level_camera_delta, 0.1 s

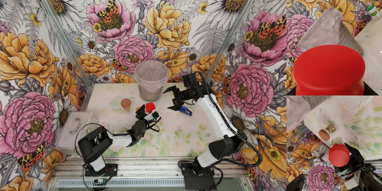R 140 610 444, -66 71 26, 32 58 -75, 95. L 17 711 443, 25 2 97, 68 71 -19, 70. Camera 909, -1 78 62, 100 1 0

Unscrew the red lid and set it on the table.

R496506493502493497501 L500500500500500500486
